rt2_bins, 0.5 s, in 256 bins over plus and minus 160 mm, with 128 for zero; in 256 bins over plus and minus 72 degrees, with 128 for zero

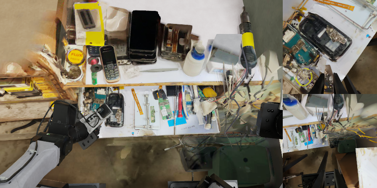R 181 -305 336, 41 -5 -91, -13 -99 0, 16. L 220 121 49, 34 -38 -86, -80 -60 -6, 17. Camera 58 -25 877, 31 -1 -95, -2 -100 0

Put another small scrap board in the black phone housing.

0 128 128 128 128 128 128 211 142 102 125 128 135 185 222
